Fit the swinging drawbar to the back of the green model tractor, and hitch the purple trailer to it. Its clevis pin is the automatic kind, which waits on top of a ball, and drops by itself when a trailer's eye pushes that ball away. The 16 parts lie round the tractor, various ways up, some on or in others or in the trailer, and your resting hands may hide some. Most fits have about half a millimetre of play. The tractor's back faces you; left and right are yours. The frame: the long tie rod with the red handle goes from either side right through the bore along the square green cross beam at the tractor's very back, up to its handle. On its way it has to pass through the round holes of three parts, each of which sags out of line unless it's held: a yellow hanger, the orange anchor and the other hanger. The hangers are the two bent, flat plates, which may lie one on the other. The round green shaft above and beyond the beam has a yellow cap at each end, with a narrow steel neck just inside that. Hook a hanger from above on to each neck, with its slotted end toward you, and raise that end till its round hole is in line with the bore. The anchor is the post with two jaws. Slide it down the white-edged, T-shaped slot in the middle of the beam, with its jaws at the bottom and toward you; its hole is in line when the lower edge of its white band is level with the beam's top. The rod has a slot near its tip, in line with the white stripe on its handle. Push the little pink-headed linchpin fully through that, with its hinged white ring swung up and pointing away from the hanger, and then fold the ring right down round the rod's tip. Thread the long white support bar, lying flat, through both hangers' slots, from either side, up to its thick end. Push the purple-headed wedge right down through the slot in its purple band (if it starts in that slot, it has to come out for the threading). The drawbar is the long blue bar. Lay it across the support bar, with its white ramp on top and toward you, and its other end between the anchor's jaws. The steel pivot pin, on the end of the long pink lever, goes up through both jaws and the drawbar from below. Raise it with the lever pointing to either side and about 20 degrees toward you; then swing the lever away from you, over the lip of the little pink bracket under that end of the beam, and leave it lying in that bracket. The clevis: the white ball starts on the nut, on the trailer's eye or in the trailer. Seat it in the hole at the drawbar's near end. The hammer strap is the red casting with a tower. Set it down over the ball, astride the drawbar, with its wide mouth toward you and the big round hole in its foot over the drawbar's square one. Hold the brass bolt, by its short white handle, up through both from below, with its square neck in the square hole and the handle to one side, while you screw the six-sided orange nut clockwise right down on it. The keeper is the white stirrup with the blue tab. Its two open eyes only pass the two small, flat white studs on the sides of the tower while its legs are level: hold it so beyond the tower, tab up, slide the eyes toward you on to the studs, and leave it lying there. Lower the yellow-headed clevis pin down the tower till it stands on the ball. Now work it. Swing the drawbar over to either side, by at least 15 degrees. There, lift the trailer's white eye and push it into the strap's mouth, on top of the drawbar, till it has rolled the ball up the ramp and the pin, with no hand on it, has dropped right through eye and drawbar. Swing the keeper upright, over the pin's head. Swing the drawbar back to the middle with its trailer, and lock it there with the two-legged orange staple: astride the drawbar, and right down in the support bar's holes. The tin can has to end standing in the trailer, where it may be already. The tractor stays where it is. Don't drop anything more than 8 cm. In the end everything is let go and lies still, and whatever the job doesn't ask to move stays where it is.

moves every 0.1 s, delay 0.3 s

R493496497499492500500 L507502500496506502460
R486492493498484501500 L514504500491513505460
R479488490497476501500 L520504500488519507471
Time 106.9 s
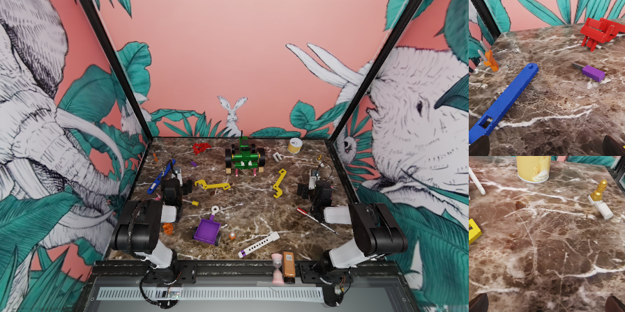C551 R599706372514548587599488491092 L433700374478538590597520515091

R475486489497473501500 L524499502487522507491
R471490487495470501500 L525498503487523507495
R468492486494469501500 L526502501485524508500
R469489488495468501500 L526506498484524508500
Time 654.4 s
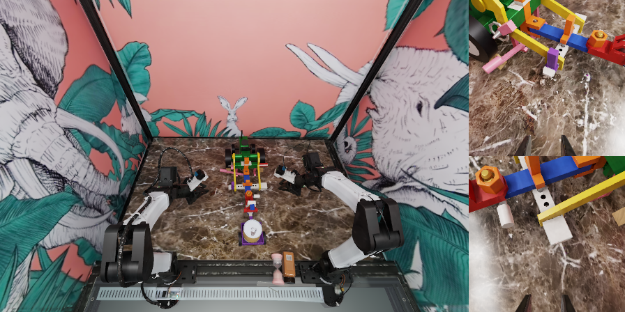C551 R558694358439575524535498594023 L474689353572556541549501413023

R507481502507503511500
R508483500506504511500
R509484500506504509500
R506484500506503508500
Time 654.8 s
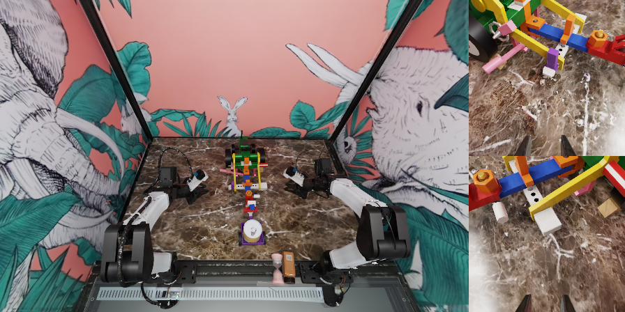C551 R564693357433567532542499591023 L474689353572556541549501413023

R504484501506502508500
R505485501505503508500
R506486500505503507500
R504485500505502506500
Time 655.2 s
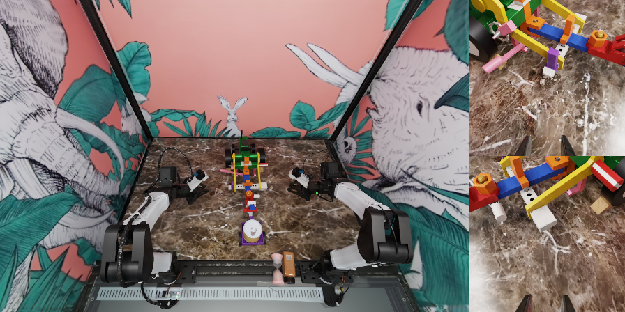C551 R567693357430562536546501589023 L474689353572556541549501413023

R501485501505501505500
R499485502505500504500
R498486501504500503500
R499487501504500503500
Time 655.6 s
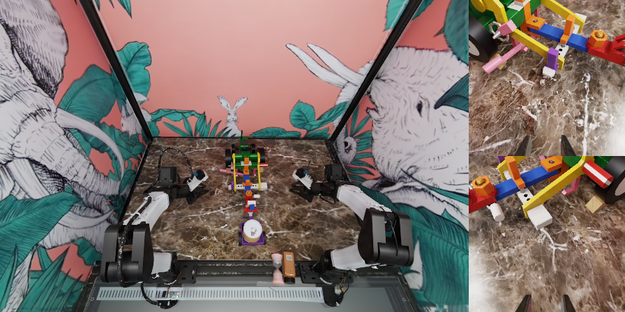C551 R570693356429559538549502587023 L474689353572556541549501413023

R499487501504500503500
R499489501503500502500
R499493501
R499497500
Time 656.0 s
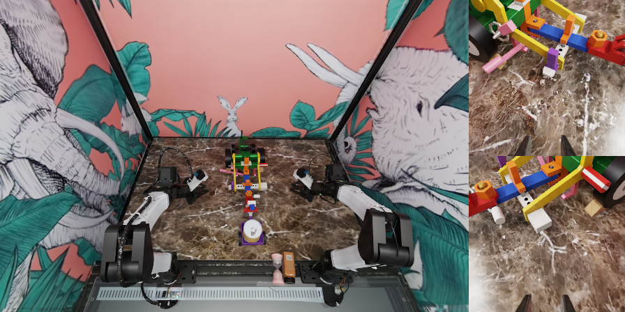C551 R569691357428557539549501587023 L474689353572556541549501413023

hold
hold
hold
hold
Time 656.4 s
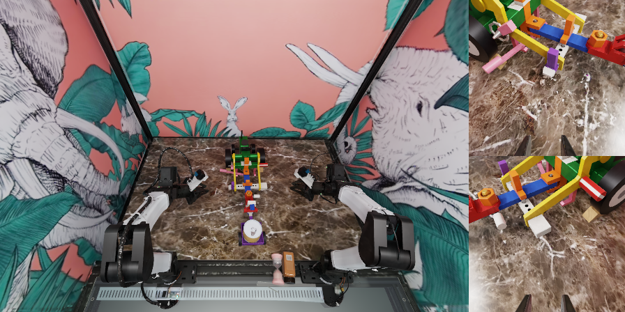C551 R569689357427555540549501587023 L474689353572556541549501413023

hold
hold
hold
hold
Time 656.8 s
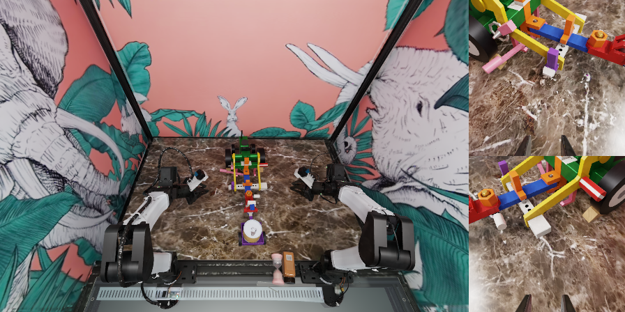C551 R569689357427555540549501587023 L474689353572556541549501413023

hold
hold
hold
hold
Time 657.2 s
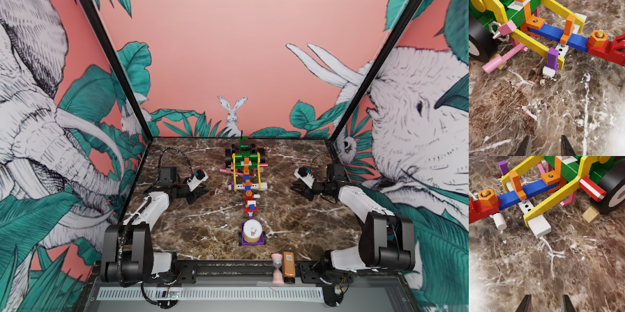C551 R569689357427555540549501587023 L474689353572556541549501413023

done
